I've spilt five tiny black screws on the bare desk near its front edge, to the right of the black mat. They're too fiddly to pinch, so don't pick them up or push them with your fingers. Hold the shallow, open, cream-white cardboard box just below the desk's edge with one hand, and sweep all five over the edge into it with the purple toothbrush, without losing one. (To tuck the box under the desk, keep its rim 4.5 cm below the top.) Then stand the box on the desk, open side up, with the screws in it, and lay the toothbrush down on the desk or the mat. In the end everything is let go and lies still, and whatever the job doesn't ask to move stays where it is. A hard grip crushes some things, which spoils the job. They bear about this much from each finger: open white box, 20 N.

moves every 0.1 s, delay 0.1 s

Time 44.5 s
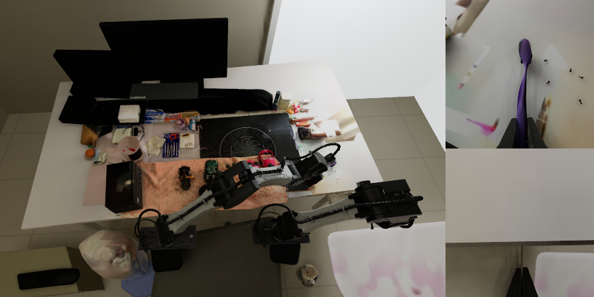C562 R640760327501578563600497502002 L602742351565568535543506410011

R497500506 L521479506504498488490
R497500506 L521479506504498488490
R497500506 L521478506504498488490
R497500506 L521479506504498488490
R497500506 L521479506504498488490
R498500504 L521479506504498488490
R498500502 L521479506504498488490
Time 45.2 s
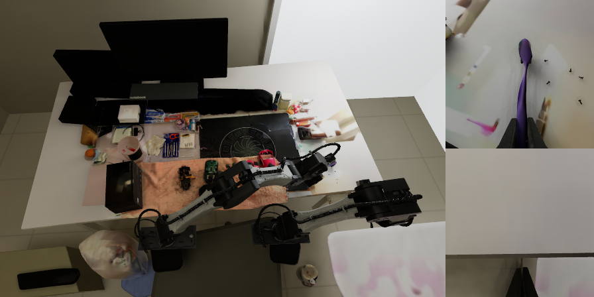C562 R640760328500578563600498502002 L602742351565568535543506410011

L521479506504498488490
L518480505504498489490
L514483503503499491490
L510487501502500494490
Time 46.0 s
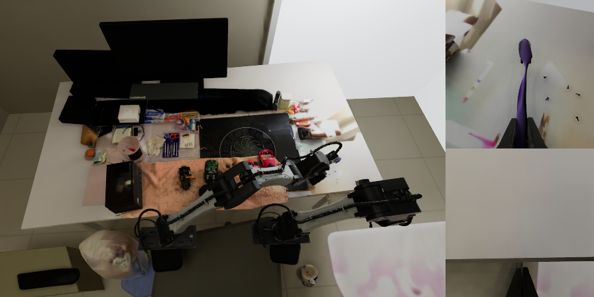C562 R639760329499578563600499502002 L606738353568563538545505411011

L506493500501500496490
L506493500501500496490
L506494500501500496490
L506493500501500496490
L506493500501500496490
L506493500502500496490
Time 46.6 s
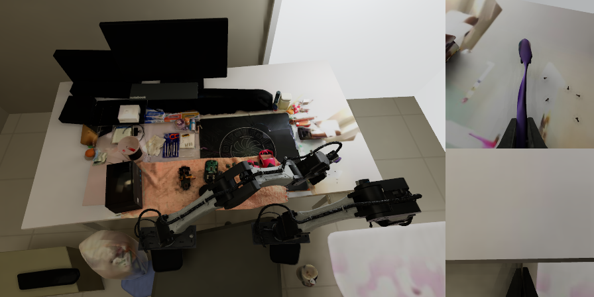C562 R639760329500578563600499502002 L606738353568562538545505411011

L506493500502500496490
L505497499501501498490
L504500499500501500490
L503501499
L501503498499501502490
L498507497498501504490
L498508497498501504490
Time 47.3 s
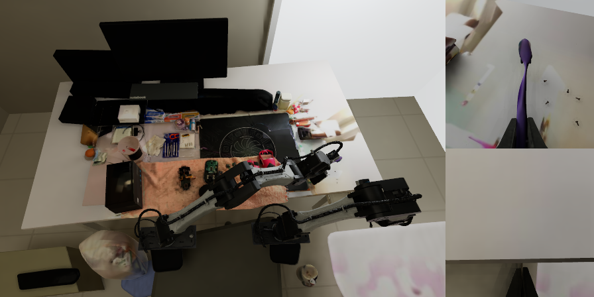C562 R639760329500578563600499502002 L607738353569562538545505411011

L496510496498501504490
L495512495498501505490
L495511495498501505490
L494512495497501505490
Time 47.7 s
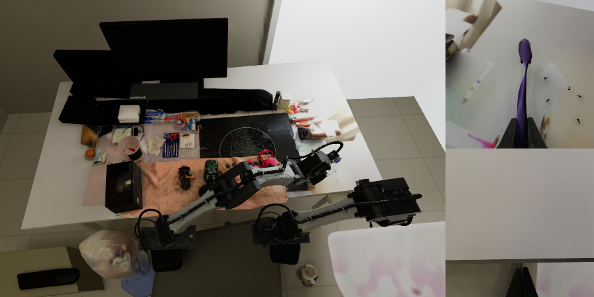C562 R639760329500578563600499502002 L606739353567564538545505411011

L494512495497501505490
L494511494497501505490
L494511494497501505490
L493511494497501506490
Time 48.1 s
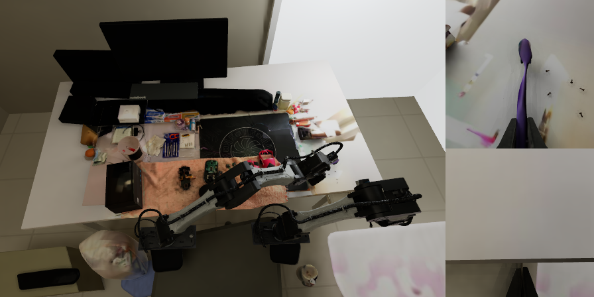C562 R639760329500578563600499502002 L604741352565567537545505411011

L493511494497501506490
L493511494497501505490
L494510494497501505490
L494510494497501505490
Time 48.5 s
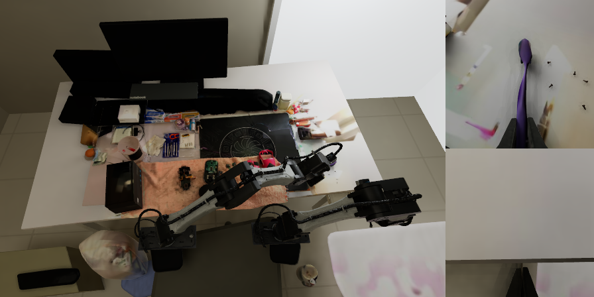C562 R639760329500578563600499502002 L603743352562570536545506411011

L493511493497501505490
L493510493497501505490
L492512493497501506490
L491513492496501507490
L489515492496501508490
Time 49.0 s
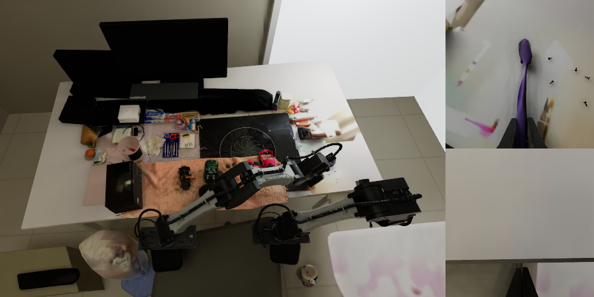C562 R639760329500578563600499502002 L602743351561571535545506411011

L488517491496501509490
L486519490496501509490
L485520490495501510490
L483522489495501511490
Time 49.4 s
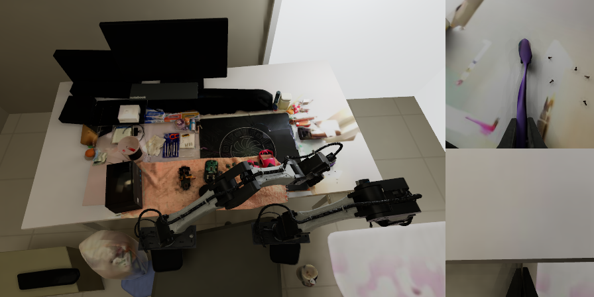C562 R639760329500578563600499502002 L602743351560572535545506411011

L500500500500500500490
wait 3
L498503498499500501490
L497504497499500502490
L495508495498500505490
L492511493497501507490
L492513489497502508490
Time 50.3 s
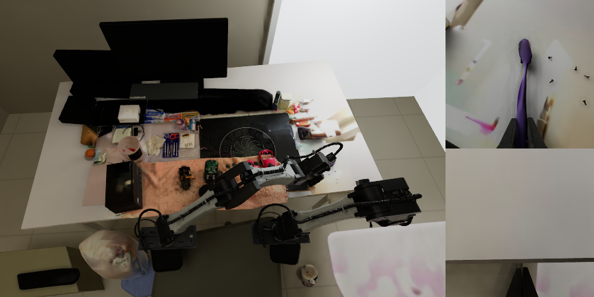C562 R639760329500578563600499502002 L602743351560572535545505411011

L492515485497503508490
L495515480497505507490
L498515474497507507490
L500515470497509507490
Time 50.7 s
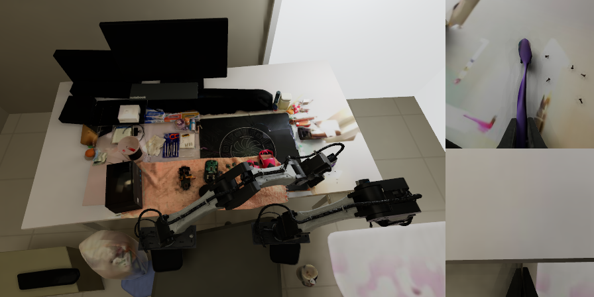C562 R639760329500578563600499502002 L602743350559573534544506411011

L501514469498510506490
L501514469498511506490
L501513470498511505490
L501513471498511505490
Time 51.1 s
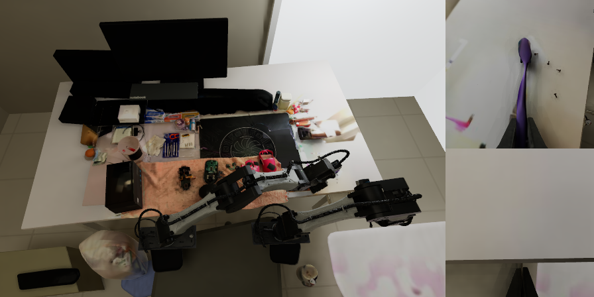C562 R639760329500578563600499502002 L604743343560573531539507408011

L501513470498511505490
L501512469498510504490
L501512469497510504490
L501512470497509504490
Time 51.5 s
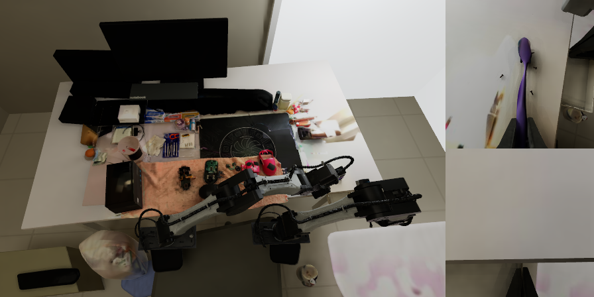C562 R639760329500578563600499502002 L607743336562574528534507406011

L500512472498509504490
L500511475498508503490
L500510477498508503490
L501509479499508503490
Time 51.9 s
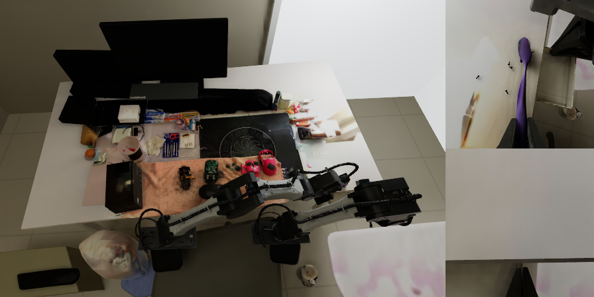C562 R639760329500578563600499502002 L609743330563574524529506405011

L501508480499508502490
L503506482499507501490
L505503483499507499490
L507499487500506497490
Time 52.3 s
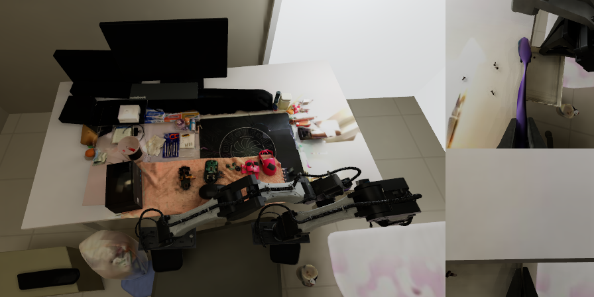C562 R639760329500578563600499502002 L610743326564574522526507404011

L509494491500505494490
L505483494500504493490
L500474495500504493490
L492465494500503494490
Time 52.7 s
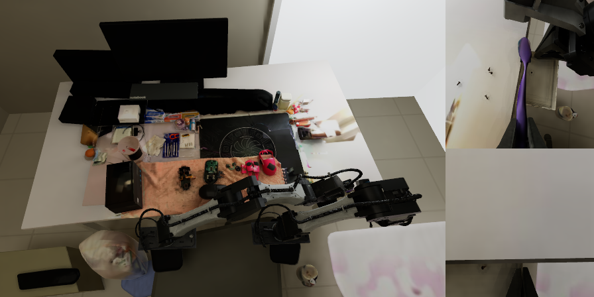C562 R639760329500578563600499502002 L611744325566572522525506403011

L489447494500503493490
L490442495500503492490
L494440496501503491490
L496452501501502492490
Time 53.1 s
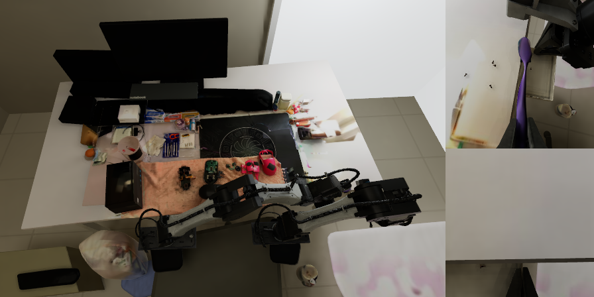C562 R639760329500578563600499502002 L607738324567571522525506403011

L495466506500501494490
L493476520500499496490
L491479530500497496490
L488478545500494496490
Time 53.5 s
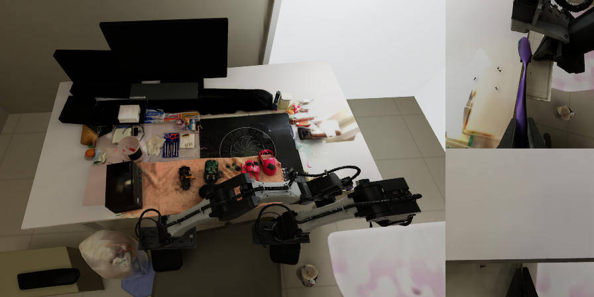C562 R639760329500578563600499502002 L606734326567570523527506404011

L485479556500492496490
L487484552500493496490
L491488544500494496490
L498496528500497496490
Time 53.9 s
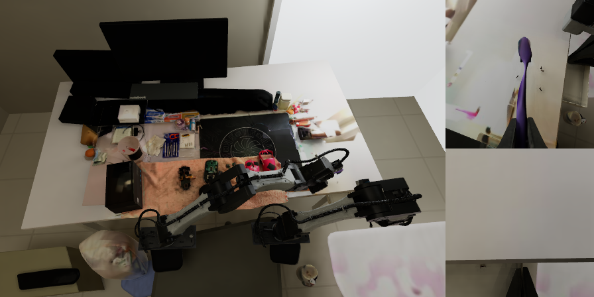C562 R639760329500578563600499502002 L600734344564570531538506408011

L505505518500500497490
L510512510500501496490
L512517507500502497490
L509514506500502497490
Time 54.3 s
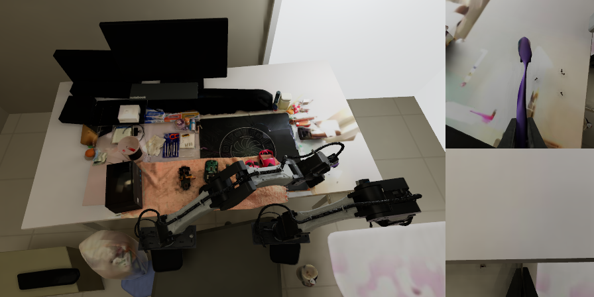C562 R639760329500578563600499502002 L601739347563571532539506408011

L509505506501502496490
L509494506501502494490
L509489506501502494490
L508488505501502494490
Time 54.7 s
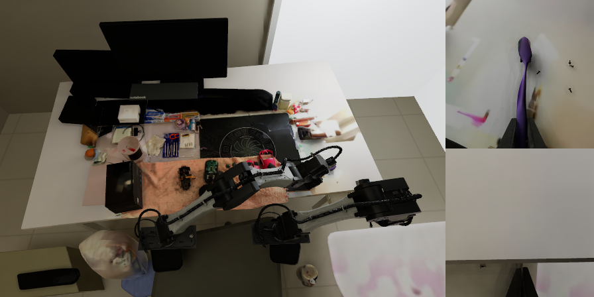C562 R639760329500578563600499502002 L601743347563571532539506408011

L507490505501502495490
L506491505501502495490
L506491505501502496490
L506492504500502496490
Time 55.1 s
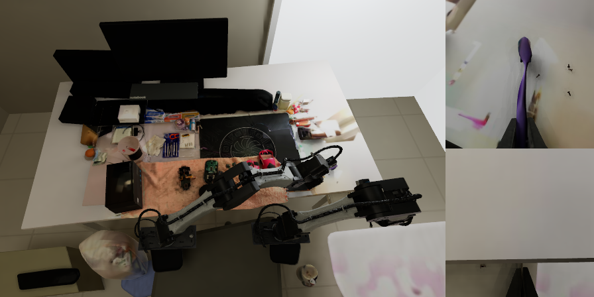C562 R639760329500578563600499502002 L602742348563570532539506408011

L505492504500502496490
L505493504500502496490
L505494504500502496490
L504494504500502496490
L504494504500502497490
L504494504500502497490
L504494504500502497490
L504494504500502497490
L504494504500502497490
L504494504500502497490
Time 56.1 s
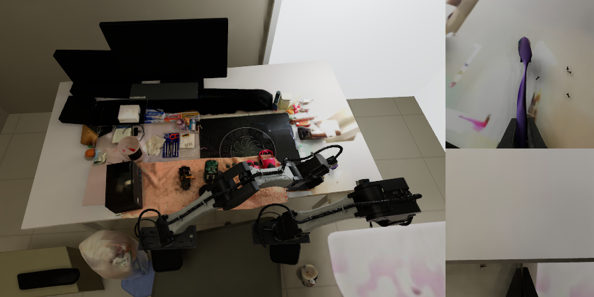C562 R639760329500578563600499502002 L602741348564570532539506408011

L503496503
L503498502
L502498500
L502499499
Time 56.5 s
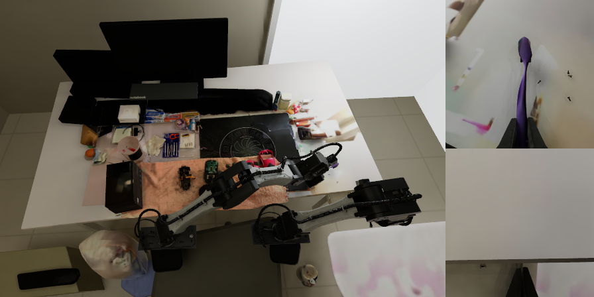C562 R639760329500578563600499502002 L603740349566569531539505408011

hold
hold
hold
hold
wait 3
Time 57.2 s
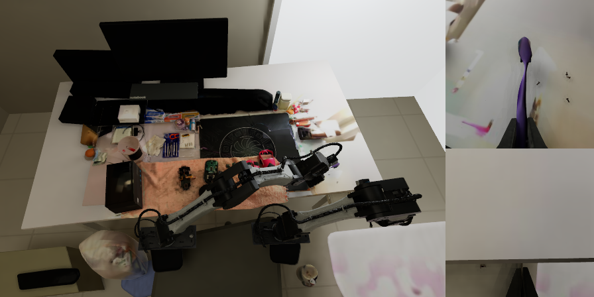C562 R639760329500578563600499502002 L603740349566568531538505408011

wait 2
L497504499500500502490
L495506499499500503490
L494507498499500504490
L492509497498499505490
L491512497498499506490
L489513497498499507490
L488515496497499508490
L486516495497499509490
L486517495497499509490
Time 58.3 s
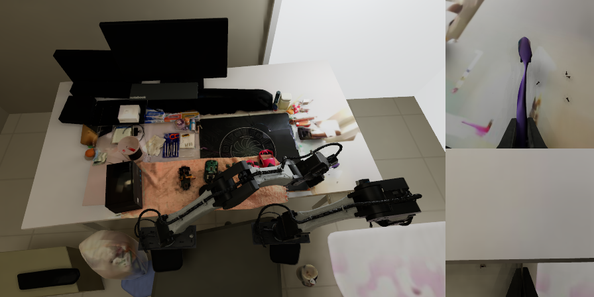C562 R639760329500578563600499502002 L603740349566569531538505408011

L485517495497499509490
L485517495497499509490
L484518495496499510490
L483518494496499510490
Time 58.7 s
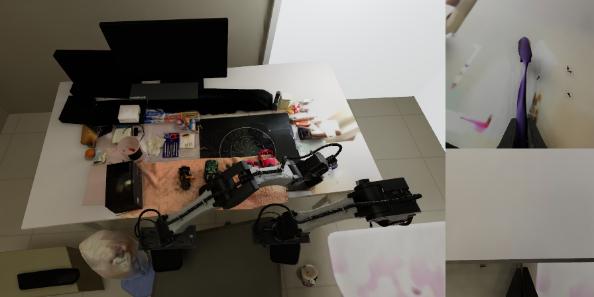C562 R639760329500578563600499502002 L601742348564571530538505407011

L483518494496499510490
L483517495496499510490
L483518494496499510490
L483517494496499510490
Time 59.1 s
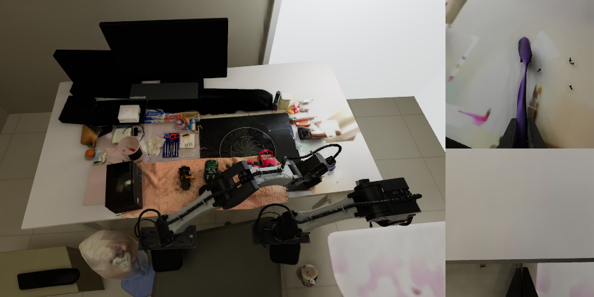C562 R639760329500578563600499502002 L600743347562573529537505407011

L483517494496499510490
L481519494496499511490
L479520493496499512490
L500500500500500500490
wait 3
L498502499499500501490
L496504498499500502490
L493507496499500504490
L490510494498500507490
L490512491498501508490
L489514487497501509490
L491513481497502508490
L493513477497503508490
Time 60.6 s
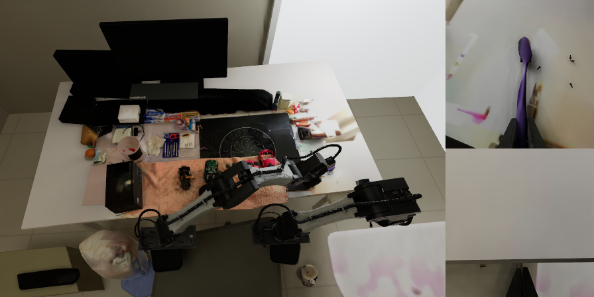C562 R639760329500578563600499502002 L600743347561574529537505407011

L495513473498504508490
L498512467498505507490
L499512464498506507490
L498511466498506507490
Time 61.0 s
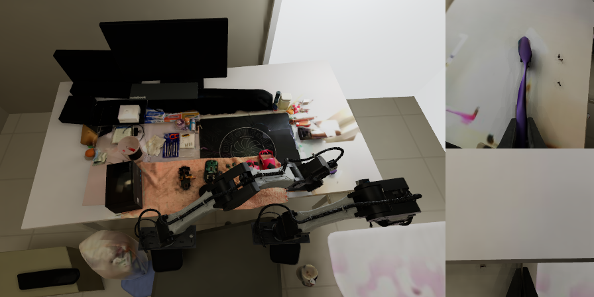C562 R639760329500578563600499502002 L602744342562574526534505406011

L497511469498505507490
L497511471498505506490
L497510471498505506490
L497510470498505506490
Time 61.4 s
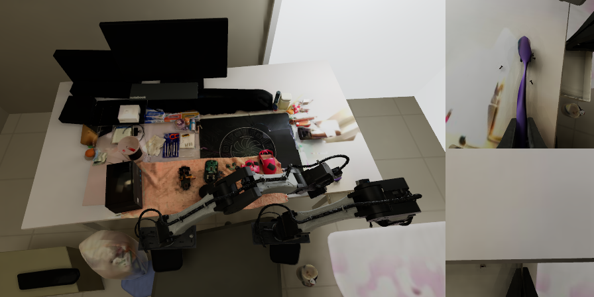C562 R639760329500578563600499502002 L604744335563574524530505405011

L497509471499505506490
L497509474499504505490
L497508477499504505490
L498507479499504504490
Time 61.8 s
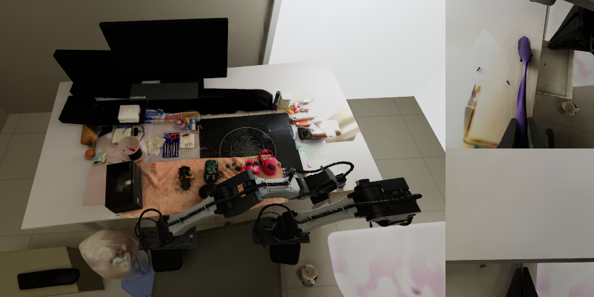C562 R639760329500578563600499502002 L606744330564574521526505404011

L499505481499504503490
L501503482500504502490
L504498486500503499490
L506493489501502497490
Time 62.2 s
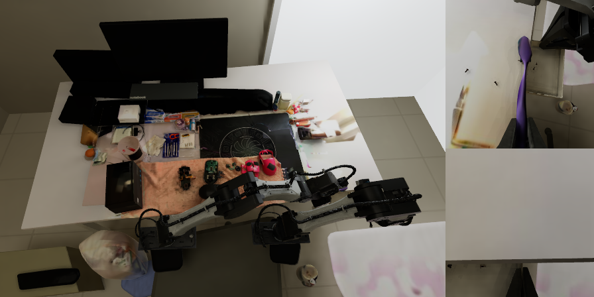C562 R639760329500578563600499502002 L607744326564574520523505403011

L502483491501501496490
L497473492501501496490
L490464491501500496490
L485450490501500496490
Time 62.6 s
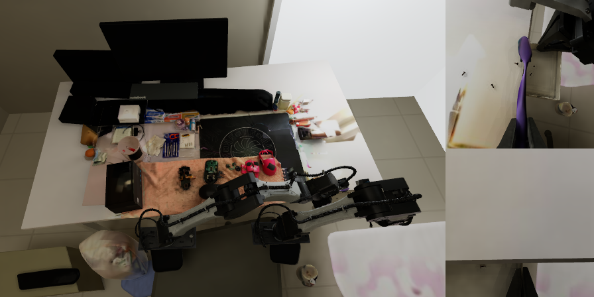C562 R639760329500578563600499502002 L606744326565573520523505403011

L487442491501500495490
L491442492501499494490
L490457499501498496490
L488476505500497499490
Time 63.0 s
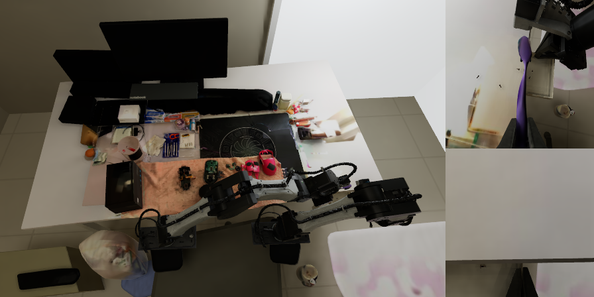C562 R639760329500578563600499502002 L605731326569569521524505403011

L484487523500494501490
L481489537500491502490
L479491552500489502490
L477493560499487502490
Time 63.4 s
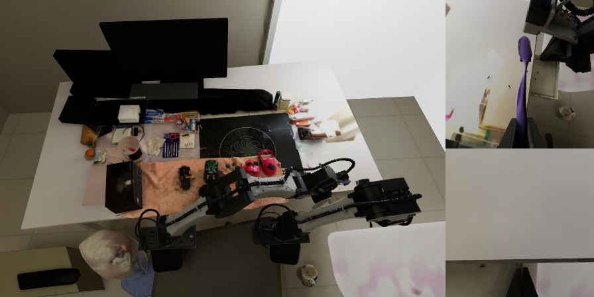C562 R639760329500578563600499502002 L602731334568569524529505404011

L483501548499489502490
L491509533499492502490
L499520515499496502490
L503531504499498503490
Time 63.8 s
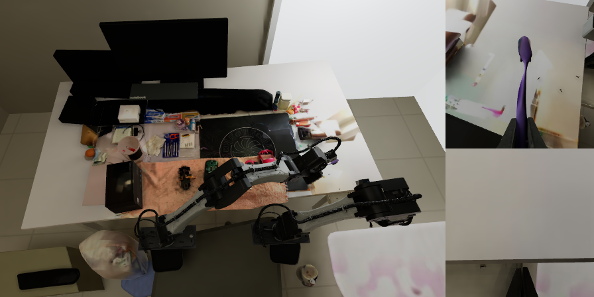C562 R639760329500578563600499502002 L598731349566569531538505408011

L504528500
L505517500
L506500501
L507490501501499496490
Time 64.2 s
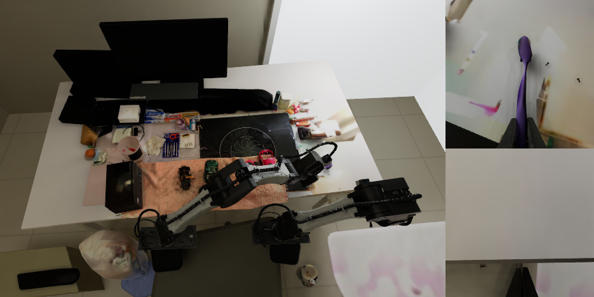C562 R639760329500578563600499502002 L597743349562573530538505408011

L507489501501499496490
L505491500501499497490
L504493499
L503493499
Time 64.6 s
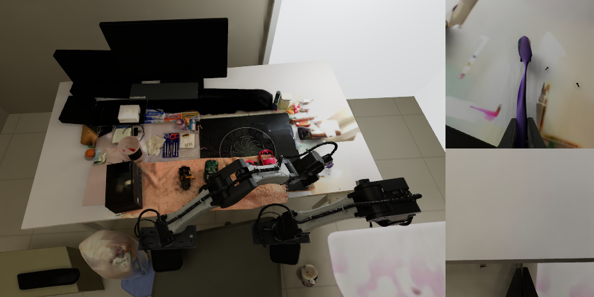C562 R639760329500578563600499502002 L598742350563571530538505408011

L503494499
L503494499
L503494499
L502494499
L502494499
L502494499
L502494499
L502494499
L502494499
L502495500
L502495499
L502495499
L502495499
L502495499
L502495499
L502495499
L502495499
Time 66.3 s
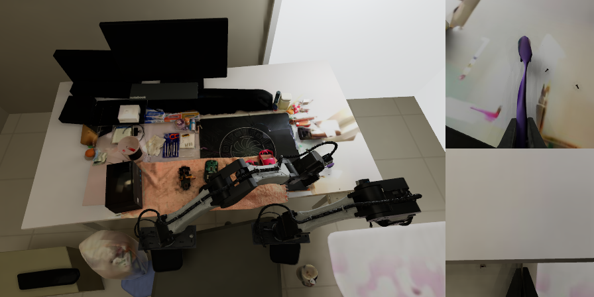C562 R639760329500578563600499502002 L598741350564571531539505408011

L502496499
L501497499
L500498499
hold
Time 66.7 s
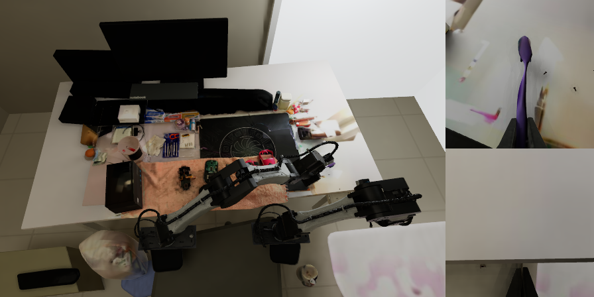C562 R639760329500578563600499502002 L599741350564570531539505408011

hold
L497501499500500502490
L495504498499500503490
L494505498499500504490
L492507497499500505490
L490509496498500506490
L489510496498500507490
L488512496498500508490
L487513495497500509490
L486513495497500509490
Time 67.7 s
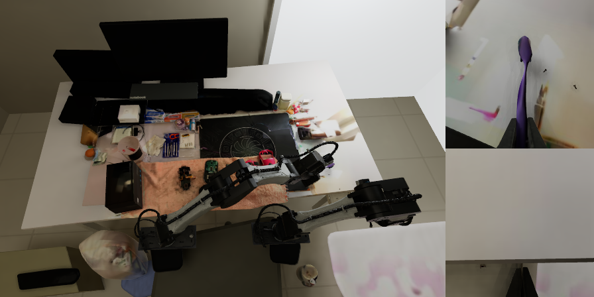C562 R639760329500578563600499502002 L598741349563571530538505408011

L486513495497500509490
L485514495497500509490
L485514495497500509490
L485514495497500509490
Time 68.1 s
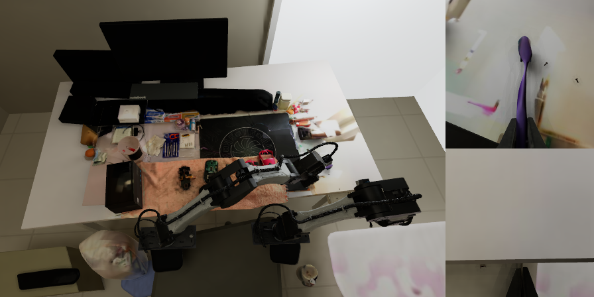C562 R639760329500578563600499502002 L597743348561574529538505408011

L484514495497500509490
L484514494497500510490
L483515494497500510490
L481516494497500511490
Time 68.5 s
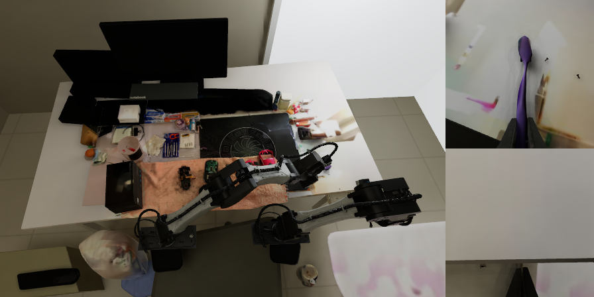C562 R639760329500578563600499502002 L596743348560575528538505408011

L480518493496500512490
L478519493496500513490
L477521492496500513490
L475523492496500514490
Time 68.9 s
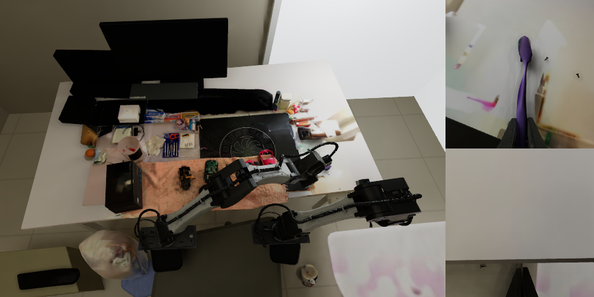C562 R639760329500578563600499502002 L596743348559576528538505408011

L474524491495500515490
L500500500500500500490
hold
hold
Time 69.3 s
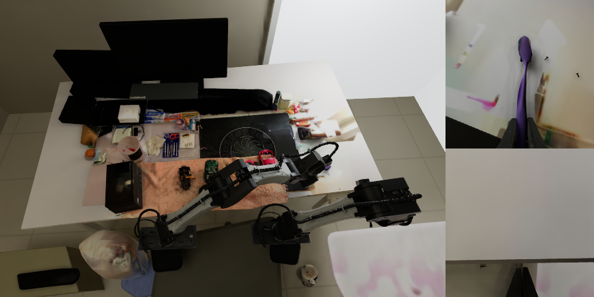C562 R639760329500578563600499502002 L596743348559576528538505408011

L499502500
L498502500
L498502499
L497504498499500502490
L495505497499500503490
L492508495498500505490
L489512493497501507490
L488513490497501508490
L488515486497502509490
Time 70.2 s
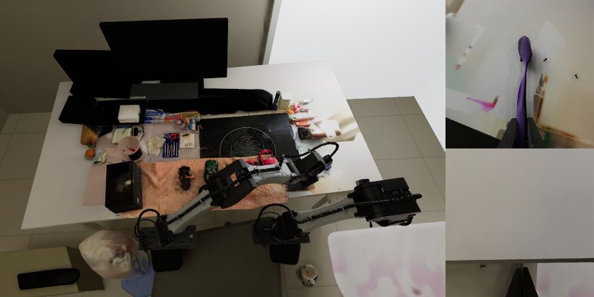C562 R639760329500578563600499502002 L596743348559576528538504408011

L491513481497503508490
L494513476498504508490
L495512473498505508490
L495512472498505507490
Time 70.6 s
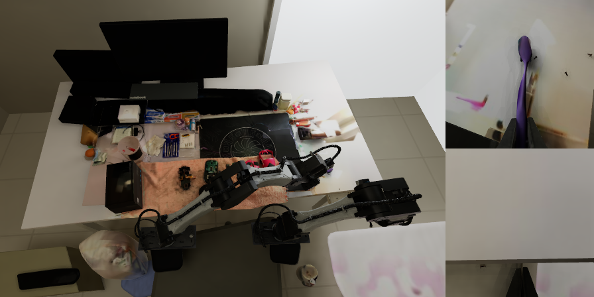C562 R639760329500578563600499502002 L597743344559576527536505407011

L495512474498505507490
L495511476498504507490
L494511477498504507490
L495511477498504506490
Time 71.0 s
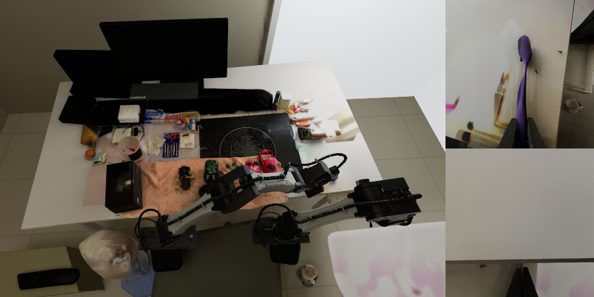C562 R639760329500578563600499502002 L600743336560576524531505405011

L495510477498504506490
L495510477499504506490
L495509479499504506490
L495509482499504505490
